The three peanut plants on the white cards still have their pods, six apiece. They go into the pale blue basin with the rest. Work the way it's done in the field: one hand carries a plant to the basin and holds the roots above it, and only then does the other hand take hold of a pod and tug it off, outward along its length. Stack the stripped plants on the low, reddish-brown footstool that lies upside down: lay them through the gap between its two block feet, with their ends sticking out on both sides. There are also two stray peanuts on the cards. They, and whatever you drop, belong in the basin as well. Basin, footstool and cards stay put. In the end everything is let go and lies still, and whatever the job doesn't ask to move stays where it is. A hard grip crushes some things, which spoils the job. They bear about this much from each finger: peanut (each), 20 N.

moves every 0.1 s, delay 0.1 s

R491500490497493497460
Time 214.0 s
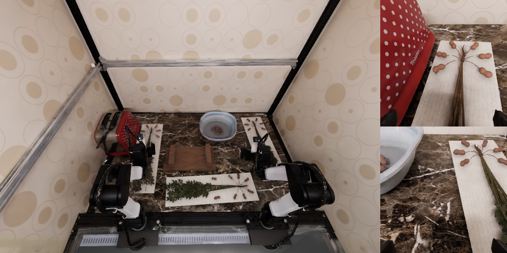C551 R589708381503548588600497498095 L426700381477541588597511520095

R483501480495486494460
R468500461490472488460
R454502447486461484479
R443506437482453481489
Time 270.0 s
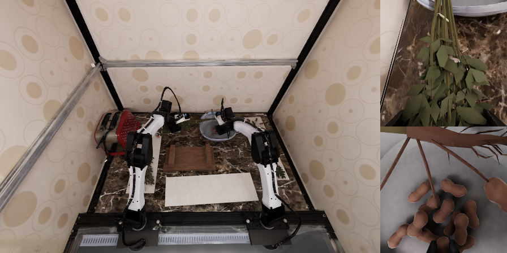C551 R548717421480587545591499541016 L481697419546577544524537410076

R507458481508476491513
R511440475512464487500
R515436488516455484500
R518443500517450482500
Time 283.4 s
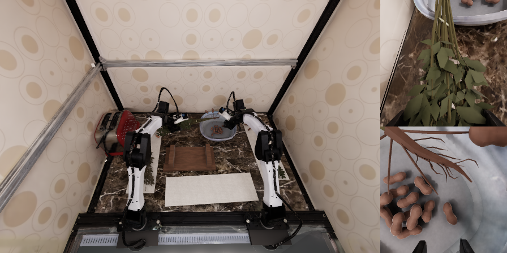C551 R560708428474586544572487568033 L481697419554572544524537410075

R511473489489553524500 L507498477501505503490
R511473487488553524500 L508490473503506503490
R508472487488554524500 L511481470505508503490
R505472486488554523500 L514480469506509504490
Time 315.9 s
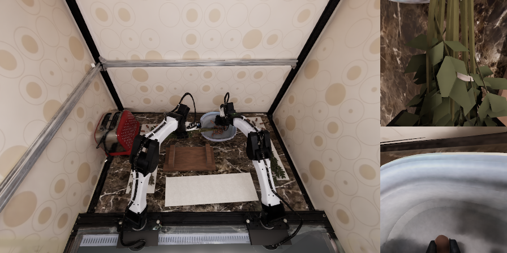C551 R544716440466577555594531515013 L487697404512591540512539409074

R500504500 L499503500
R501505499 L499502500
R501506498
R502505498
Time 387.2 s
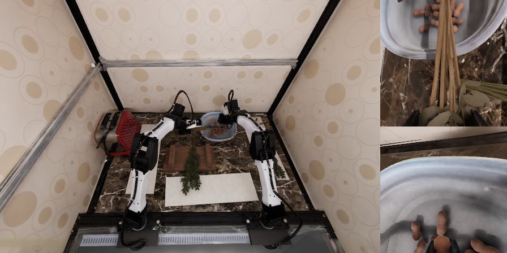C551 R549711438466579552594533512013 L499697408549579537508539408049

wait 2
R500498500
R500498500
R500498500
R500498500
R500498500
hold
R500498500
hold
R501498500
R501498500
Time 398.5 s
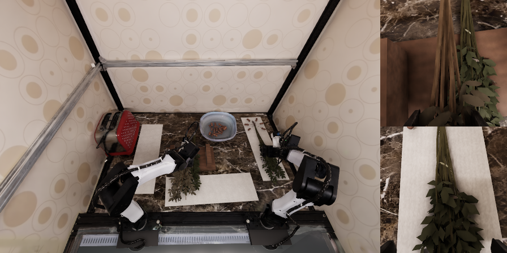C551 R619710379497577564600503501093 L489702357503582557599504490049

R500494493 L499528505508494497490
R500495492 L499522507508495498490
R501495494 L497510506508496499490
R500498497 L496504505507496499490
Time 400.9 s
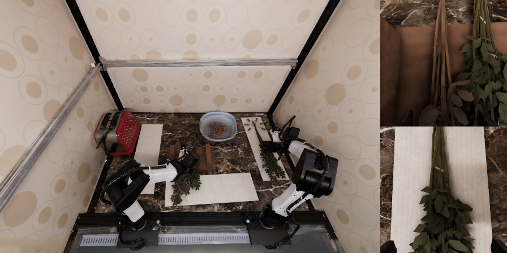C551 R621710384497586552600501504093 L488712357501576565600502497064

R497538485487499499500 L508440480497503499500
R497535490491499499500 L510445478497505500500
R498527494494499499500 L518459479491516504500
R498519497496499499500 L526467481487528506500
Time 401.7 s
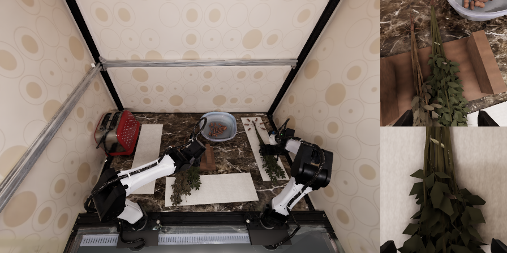C551 R621719381497591542600501504093 L501685354515579560596501474064

R498510497496499499500 L504501486493511502500
R498506498 L503498489494508500500
R499503499 L504497491495507500500
L503497491495506499500
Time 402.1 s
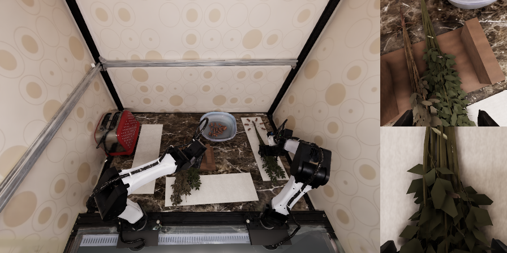C551 R620722380497592539600501505093 L501686352517582555594503467064

L503496494497504499500
L502496496498503499500
L501495498
L501495500
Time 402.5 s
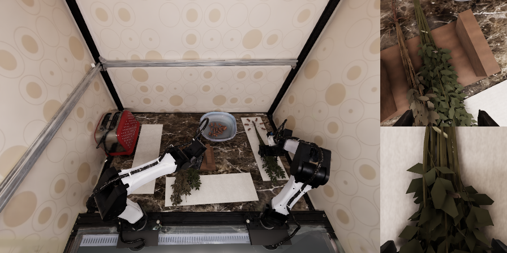C551 R620722380498592539600500505093 L502686350519584551593502463064

L500496500
L500497501
L499497501
L500498501
hold
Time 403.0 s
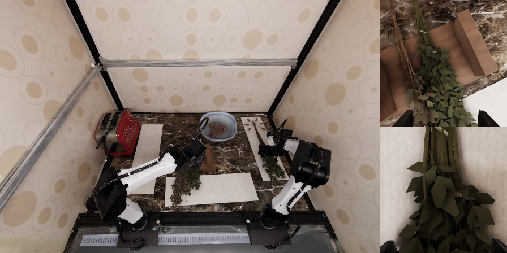C551 R620722380498592538600500505093 L502685350519584551593502462064

hold
hold
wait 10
R500500500500500500460
R500501500500500500460
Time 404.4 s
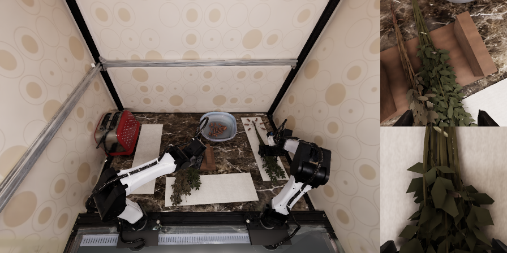C551 R620722380498592539600500505084 L502685350520584551593501462064

R499502500500500500460
R499503501500500500460
R499491501500500500460
R499480501500500500460
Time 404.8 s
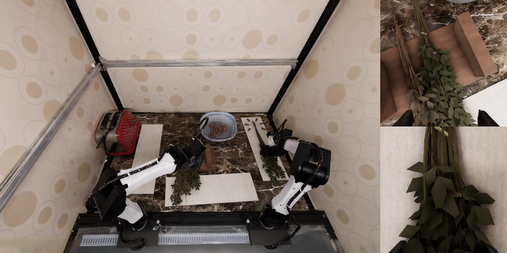C551 R620722380498592538600501505070 L502685350520584551593502462064

R493469498501502500490
R487460496502505500490
R467463489503513499490
R451468483504521498490
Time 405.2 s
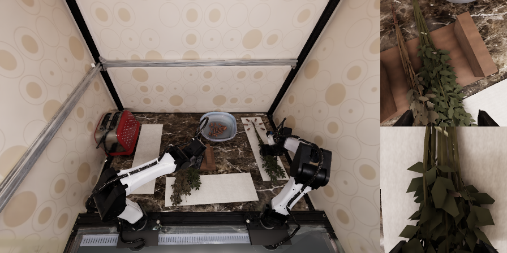C551 R617717379497593536600502504069 L502685350520584551593502462064

R436481474503529499490
R434490469502535500490
R439493470503540499490
R443491471504543498490
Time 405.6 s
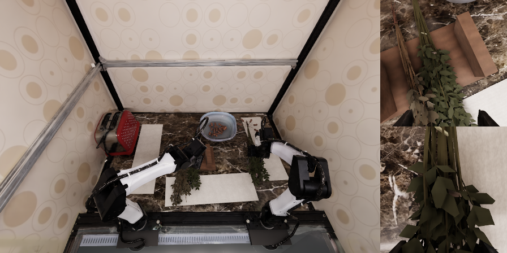C551 R592713371504594535599500489069 L502685350520584551593502462064

R447490472505544498490
R450490472505545498490
R463490478506542497490
R474493485506537497490
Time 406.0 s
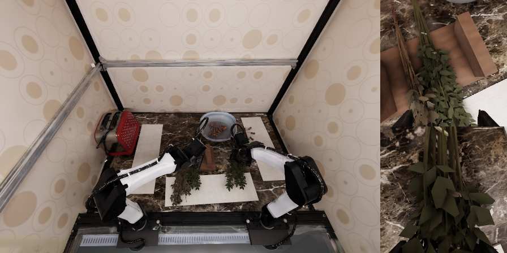C551 R568713361514594531592499461069 L502685350520584551593502462064

R494503491506529496490
R507510495505520496490
R512515500505513496490
R512518501505508496490
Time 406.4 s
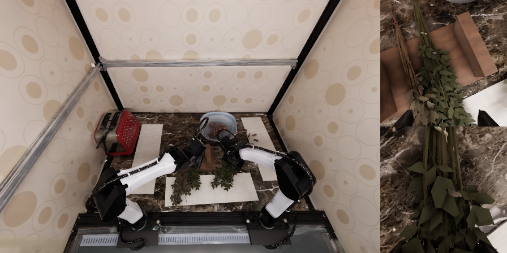C551 R561715358521594528581500441069 L502685350520584551593502462064

R511519501504506496490
R510518502504504496490
R509510504505504496490
R508504503504503497490
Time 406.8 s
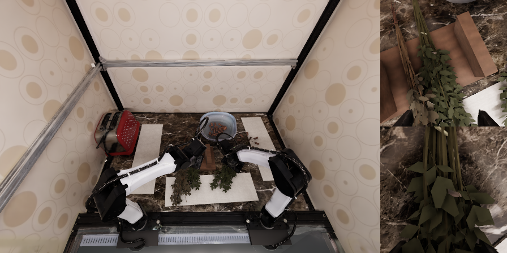C551 R562721357523593528579499438069 L502685350520584551593502462064

R508501501503503497490
R508500500503503497490
R509500499502503497490
R509500499502502497490
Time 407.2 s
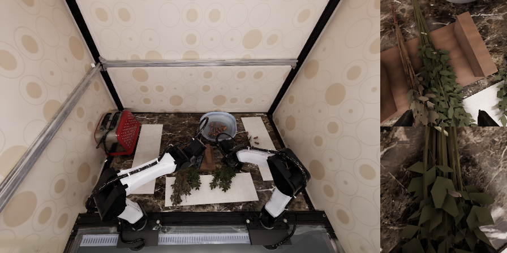C551 R562722358523593529578500438069 L502685350520584551593502462064

R509500499502502497490
R507499500502502497490
R505498501502501498490
R504497501
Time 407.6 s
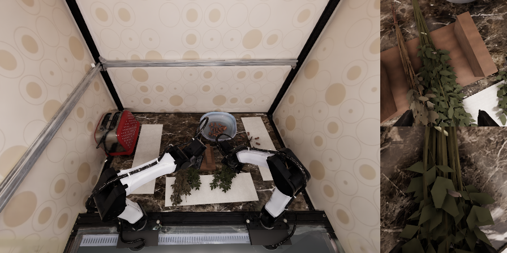C551 R563722358524593529577500437069 L502685350520584551593502462064

R504497501
R503497501
R502498501
hold
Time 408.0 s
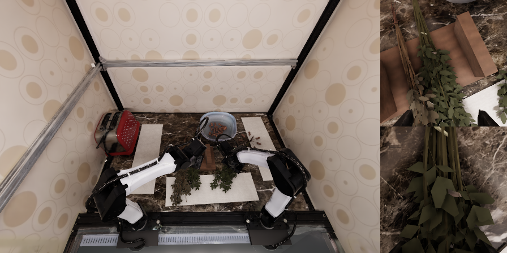C551 R564722358526592530577499436069 L502685350520584551593502462064

hold
hold
hold
hold
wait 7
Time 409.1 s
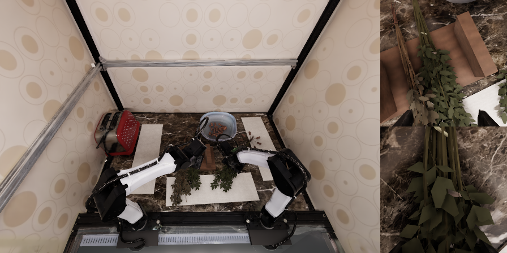C551 R564722358527591530577499436069 L502685350520584551593502462064

R499499500500500501522 L499500500500500500531
R499499500500500501522 L499500500500500500531
R499500500500500501520 L500500499500500500516
R499502499
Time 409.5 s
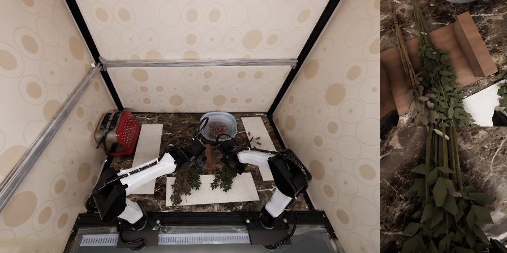C551 R564721358526591531577500437090 L502685350520584551593502462094

R499503498
R499503498
R499493498
R500482497
R500463497
R500446498
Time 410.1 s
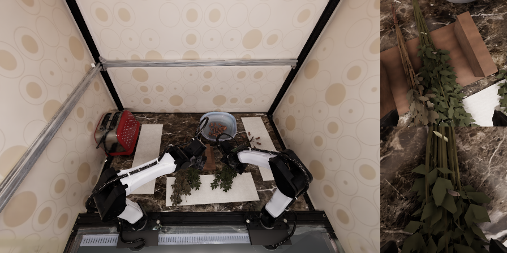C551 R564719358526591531577499437090 L502685350519584551593502462094

R517447493499499501500 L512500502500501500500
R535458485496496501500 L524500504500503500500
R557475475491493500500 L551499509500506500500
R568486470489490500500 L574497512500509499500
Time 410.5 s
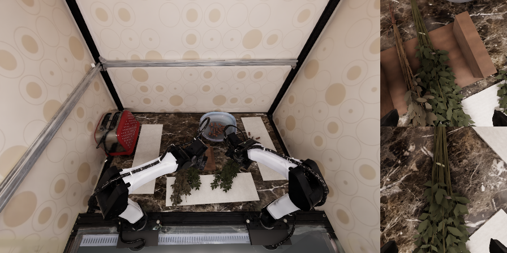C551 R570702358523591535577504437090 L505686351519584551592502461094

R569492469488486501500 L587497513500511499500
R566492471489483502500 L586499511500511499500
R562491474490480504500 L579510509499511500500
R560491475490478505500 L574520507499512501500
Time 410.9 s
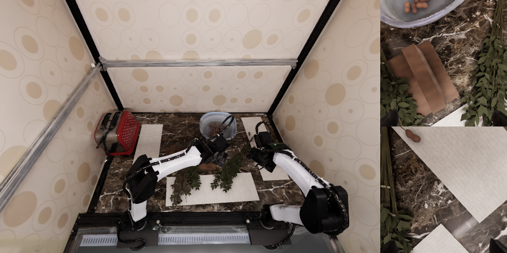C551 R597697350522593528578500438090 L532686356526583549588501452094

R553492478491477505500 L567538505498513502500
R546491482493477506500 L562550503497514502500
R530489493497479505500 L552551500497513502500
R518492499498482505500 L546544500498512500500
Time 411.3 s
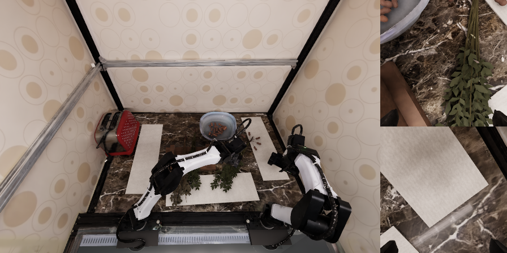C551 R618694341517596522584497445090 L552698359528584546583502445094

R504497502499485504500 L536527499500510498500
R497498504500489504500 L529514499501509497500
R496498505501493504500 L521504498501507497500
R496497505501496503500 L517501498500506497500
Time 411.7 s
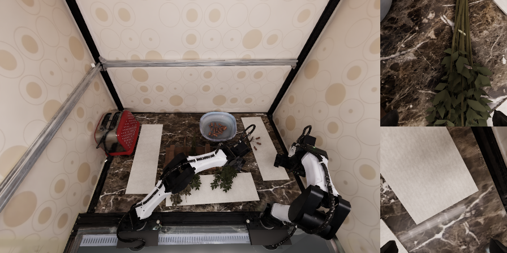C551 R622694340514597521590497456090 L559708360530585543580503440094

R497497506501498503500 L514502497500505498500
R497497506501499503500 L512504496499505499500
R498498506501499503500 L511505496499505499500
R498499503 L511505496499505499500
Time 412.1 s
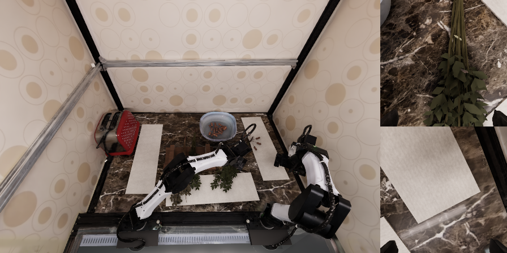C551 R621693341512597521591498458090 L561707361532584543579502439094

L508505496499504500500
L506503497
L503500498
hold
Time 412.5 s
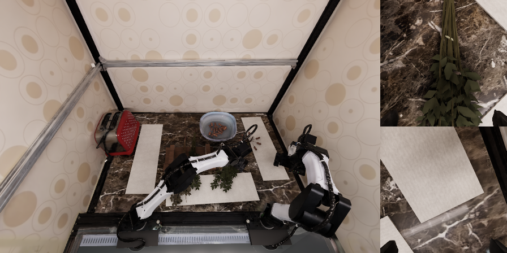C551 R621693341510597522591500459090 L563708360533585542577501436094

hold
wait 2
L500508500496499503500
L501517499493499506500
L501523498490499509500
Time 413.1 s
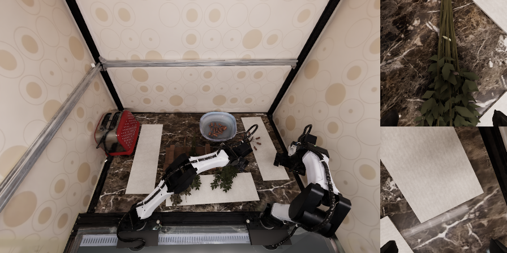C551 R621693341510597522591500459090 L565708360534585541576501436094

L496529495488499511500
L490527494489499511500
L487521494491498509500
L487522495493498507500
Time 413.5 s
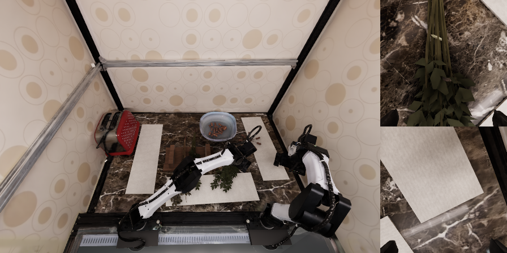C551 R621693341510597522591500459090 L568714359529590534575501434094

L490524498495497504500
L492527500497497503500
L493530500497497502500
L494525501498497502500
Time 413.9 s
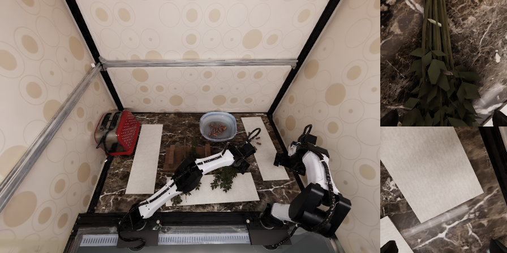C551 R621693341510597522591500459091 L566718358526592531575501434094

L495519502498497501500
L496513502499497501500
L495510502499497501500
L494510502498497501500
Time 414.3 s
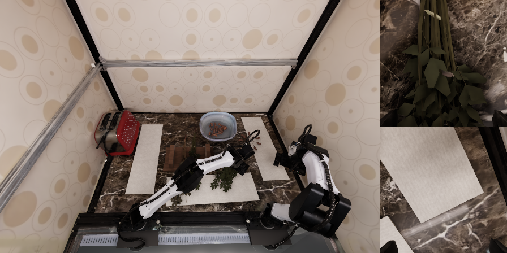C551 R621693341510597522591500459091 L566721358525592530575501434094

L493511502498497502500
L494509501498497502500
L496507501
L496504501
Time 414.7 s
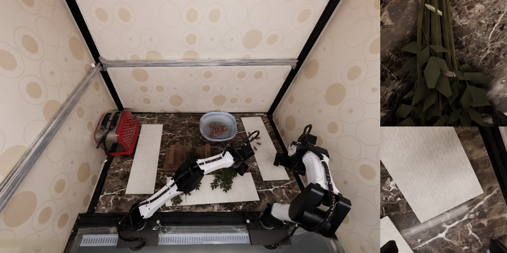C551 R621693341510597522591500459091 L566723358525592530576501435094

L497502501
L497502501
L497502501
L497502501
L497502501
L497502501
L498502501
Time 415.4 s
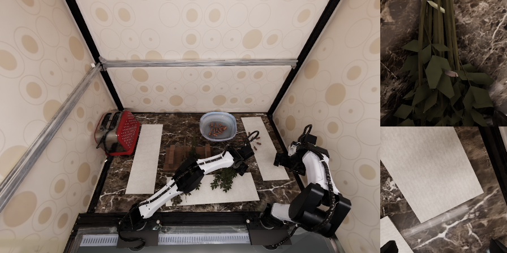C551 R621693341510597522591500459091 L566723358524592530576501436094

L498502500
L499501500
L499502500
hold
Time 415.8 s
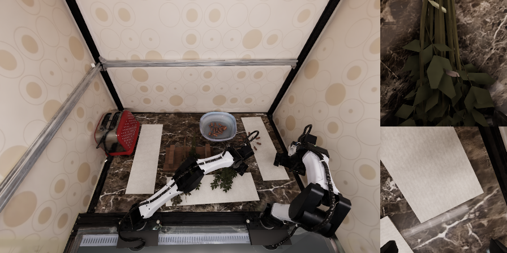C551 R621693341510597522591500459091 L566723358524593529577501436094

hold
R500500500501500500460 L498501501501500500460
R500500500500500500460 L497500502501500500460
R500500500500500500463 L497501501500501500460
R500500500500500499483 L496501501500501501460
